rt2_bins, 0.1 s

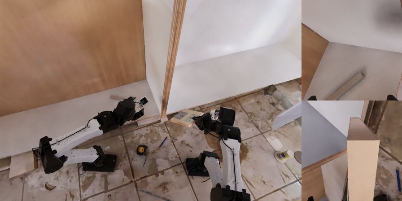R 200 -234 221, 55 55 -63, -53 -35 -77, 15. L 259 85 267, 78 -37 -50, -61 -62 -50, 71. Camera -184 4 992, 54 1 -84, 4 -100 1

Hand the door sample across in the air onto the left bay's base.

0 124 131 130 128 129 131 255 123 120 126 129 122 122 64
